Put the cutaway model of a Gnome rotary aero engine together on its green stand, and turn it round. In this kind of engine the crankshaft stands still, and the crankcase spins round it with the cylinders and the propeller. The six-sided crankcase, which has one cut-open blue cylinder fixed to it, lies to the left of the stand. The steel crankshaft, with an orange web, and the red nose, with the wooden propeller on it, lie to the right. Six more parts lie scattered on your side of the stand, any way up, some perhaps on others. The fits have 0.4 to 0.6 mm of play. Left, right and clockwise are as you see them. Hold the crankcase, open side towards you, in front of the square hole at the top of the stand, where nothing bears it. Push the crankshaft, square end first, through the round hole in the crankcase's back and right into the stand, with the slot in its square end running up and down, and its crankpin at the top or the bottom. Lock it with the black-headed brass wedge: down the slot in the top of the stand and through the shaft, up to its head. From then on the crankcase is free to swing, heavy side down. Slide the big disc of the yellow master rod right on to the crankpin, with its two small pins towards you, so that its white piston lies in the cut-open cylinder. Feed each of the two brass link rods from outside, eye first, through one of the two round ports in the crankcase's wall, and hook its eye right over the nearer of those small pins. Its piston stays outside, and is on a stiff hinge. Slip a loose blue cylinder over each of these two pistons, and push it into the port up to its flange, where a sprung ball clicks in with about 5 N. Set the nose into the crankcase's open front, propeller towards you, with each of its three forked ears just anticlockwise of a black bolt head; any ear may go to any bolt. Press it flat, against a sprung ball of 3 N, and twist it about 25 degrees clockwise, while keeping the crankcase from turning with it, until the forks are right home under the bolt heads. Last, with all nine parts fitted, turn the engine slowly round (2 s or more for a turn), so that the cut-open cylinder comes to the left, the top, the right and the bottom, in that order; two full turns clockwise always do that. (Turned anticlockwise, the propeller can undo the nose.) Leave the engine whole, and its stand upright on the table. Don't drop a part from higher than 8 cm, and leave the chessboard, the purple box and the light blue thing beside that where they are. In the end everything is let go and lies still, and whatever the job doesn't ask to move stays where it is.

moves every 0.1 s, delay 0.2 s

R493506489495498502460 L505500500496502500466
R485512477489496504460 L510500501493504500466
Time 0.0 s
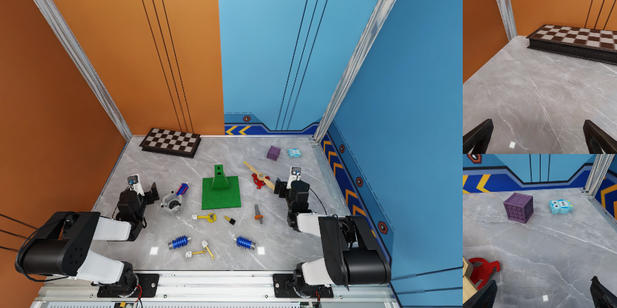C550 R564681362515541590599497485096 L396684355474533591597507525096

R478512465486495506460 L514497502489505500482
R474512459484494507475 L517494504488506500500
R475516455482495507485 L518497502485507500500
R483519465484497505500 L512504499486505500500
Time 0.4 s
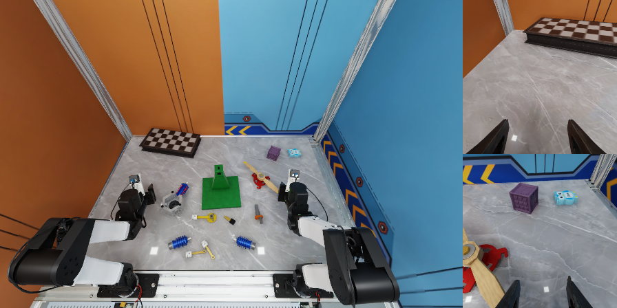C550 R560682357511548587599498488042 L397683355477539589597509522063

R485522462483498504500 L512508496484505501500
R485522458482499503500 L514507496484506501500
R483518451481499503500 L518501498484507501500
R489514463486501502500 L513497500489506500500
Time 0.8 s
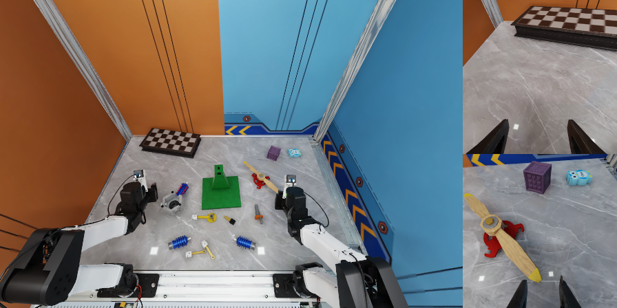C550 R555683348506557582600501493033 L401683356480548585598510517063

R491512462486502500500 L514497498487506501500
R489509461487502498500 L516499497484507501500
R487504463490501498500 L517497498484507501500
R485497467493501498500 L518496498484508501500
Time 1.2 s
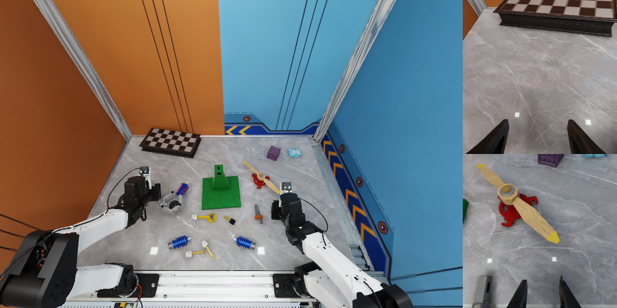C550 R548686336500568573600503498033 L406684356486561578599512508063

R483495469494500498500 L517502495481508501500
R481491472496499498500 L516506493480508501500
R479490473497498498500 L517506493480508502500
R479491474498497497500 L516505492481507502500
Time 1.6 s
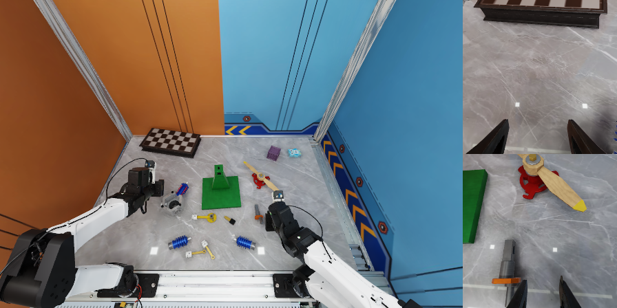C550 R539686325495573568600502506033 L411681358491571570599512500063

R477491473498495497500 L517504492481507502500
R487492482499498497500 L512504493485506501500
R498493492500503498500 L514503492482507501500
R506495500501505498500 L518503492478508502500
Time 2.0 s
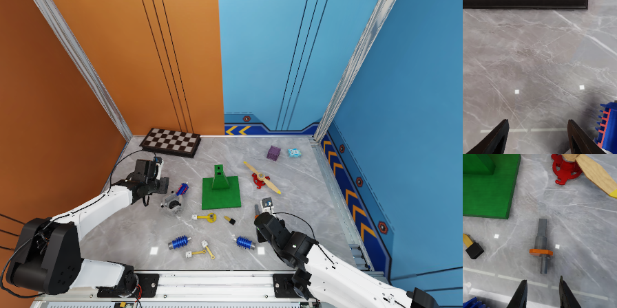C550 R529684315488576564598501518033 L417681358495581558599512491063

R507495502501505498500 L524500494475510502500
R504494502502504499500 L527500492473510502500
R503494503502503499500 L525502486471510503500
R502493503502503500500 L523504482469510504500
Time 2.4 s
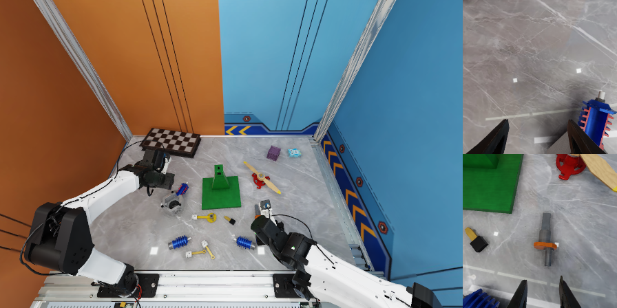C550 R528684314490577563599499517033 L423680360498590544598511482063

R502494503 L520504480470509504500
R501496502 L516503479472508504500
L512502478475506503500
L506502479481504503500
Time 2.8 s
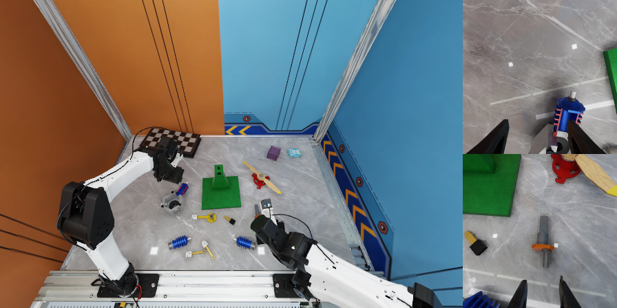C550 R529683314491576565599499515033 L432680361500598522595507471063

L504502480484504503500
L504501483485504502500
L507500487486504502500
L508500488486504502500
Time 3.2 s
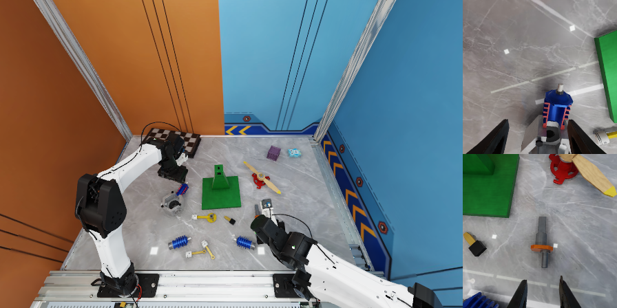C550 R529683314492576565599499514033 L435680359498600508594504467063

L507500487485504502500
L506500486486503502500
L502500486489502502500
L499501485491502502500
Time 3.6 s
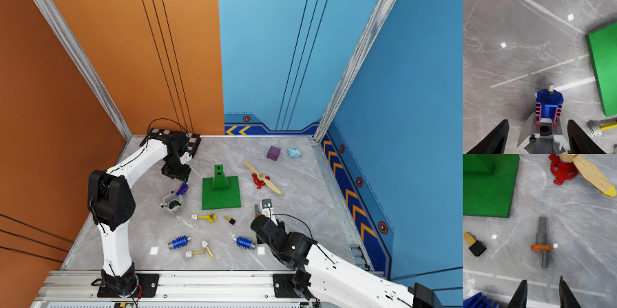C550 R529683314492576565599499514033 L439679360498600500593502463063

L498500487492501502500
L499500490494501501500
L499501491495501501500
L499502491495501501500
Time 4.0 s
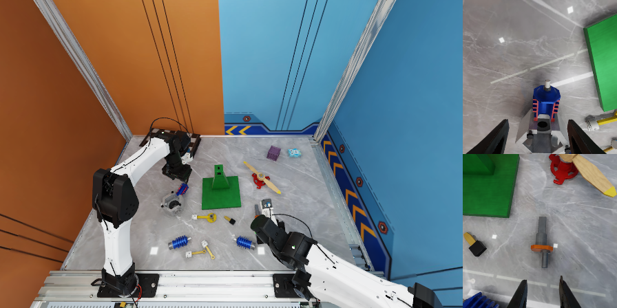C550 R529683314492576565599499514033 L439679358497600495593501463063

L499502492495501501500
L500501494496501500500
L500501497
hold
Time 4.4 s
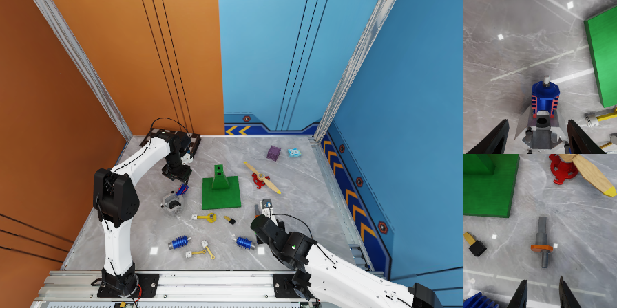C550 R529683314492576565599499514033 L439679357496600492593500462063

hold
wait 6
R494499509505502504500 L506505512508501498500
R489498518509504508500 L511510522515502495500
R489510522510504508500 L510521515515502495500
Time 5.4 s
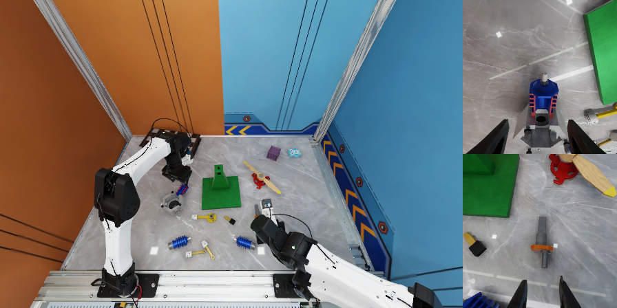C550 R529683315492575565599499514033 L439680356497599490592499462063

R494523519508505505500 L507523505513502495500
R499523513505504502500 L505511503511502496500
R502518509504503501500 L504502507510501496500
R504511506503503501500 L504498508508501497500
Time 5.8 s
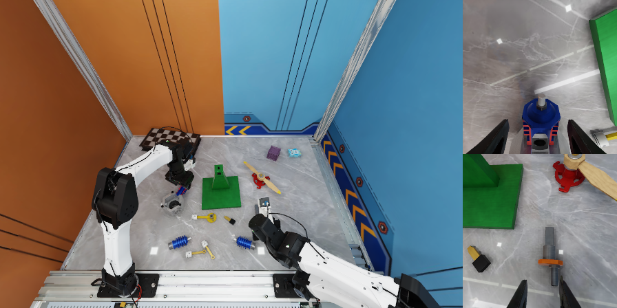C550 R526687319490572569599503512033 L440690356498600495592500460063

R508515503501502498500 L502500503505500498500
R510518500499502496500 L500501499503500499500
R510517498499501496500 L500500498
R509515498499501496500 L500500498
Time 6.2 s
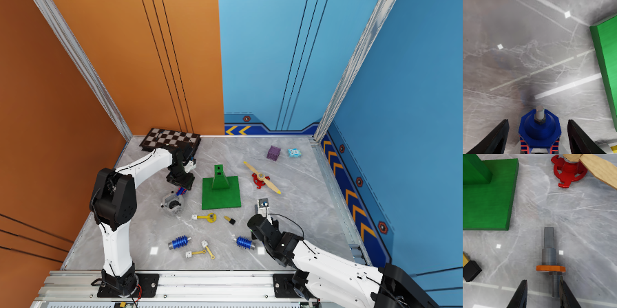C550 R526691321490571570599504509033 L441692357500600499591500459063

R509514497499501496500 L500500498
R509514497499501496500 L500500498502500499500
R510515497499501496500 L500499498
R510513497499501496500 L500498499
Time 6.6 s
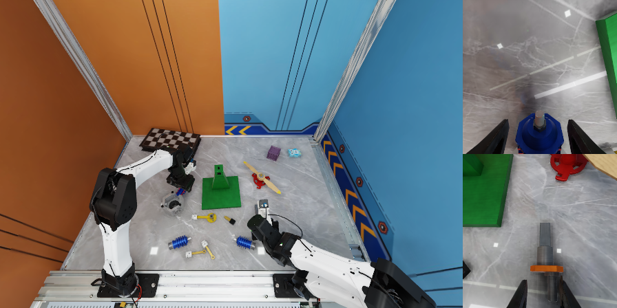C550 R527694321492572569600502509033 L440694356500600499591500459063

R509510498499501497500 L500497498
R507507498 L500496498
R507507497 L500495499
R507507496 L500495499
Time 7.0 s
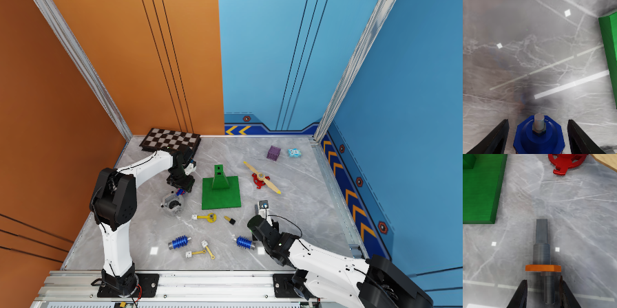C550 R528696321494573568600501508033 L440695356500600499591500459063

R507508496500500497500 L500495499
R506506497 L500494500
R504503499 L501494501
L501496502
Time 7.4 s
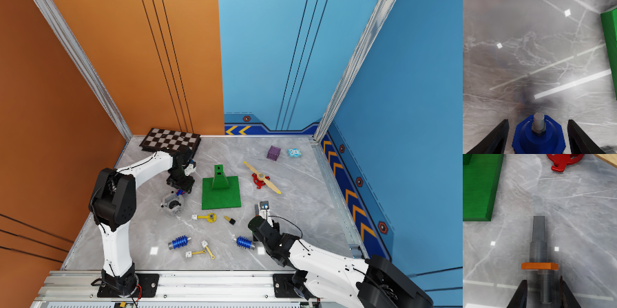C550 R529697320494573568600500508033 L440695355500600499591500459063

hold
hold
L499502499
L499502499
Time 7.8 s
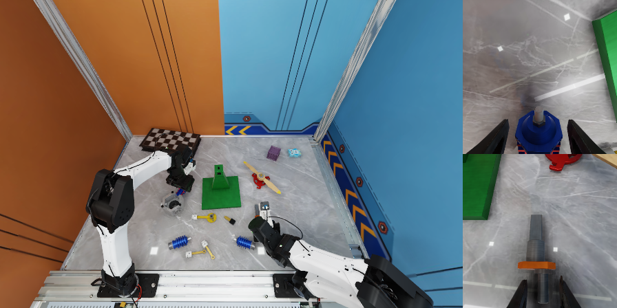C550 R529697320495573569600499508033 L440694356501600501591500459063

hold
hold
hold
R500500500499500500467 L500501500499500501460
R500500500499500500467 L500501500499500501460
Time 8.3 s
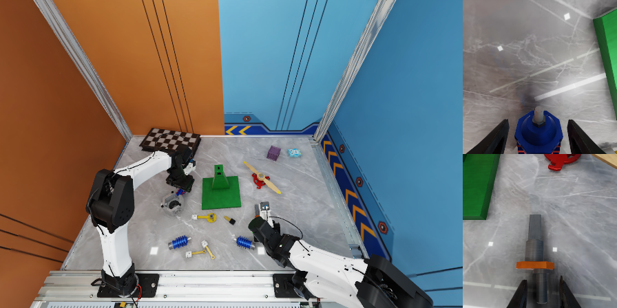C550 R530697320496573569600499508033 L440694356501600501591500459063

R499500500500500500487 L500501500499500501460
R499500500499500500491 L500501500499500501461
R500500500499500500491 L500501500499500501461
R500500500499500500491 L500500500499500501461
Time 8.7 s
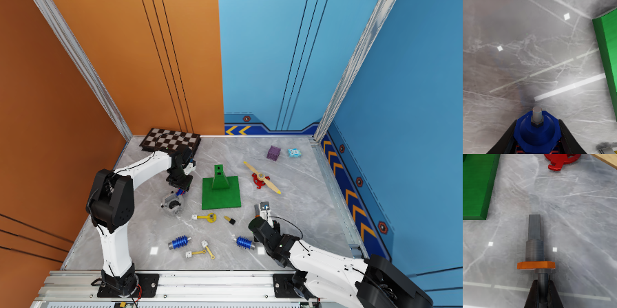C550 R530697320496573569600499508010 L440694356501600501591500459039

hold
hold
hold
hold
hold
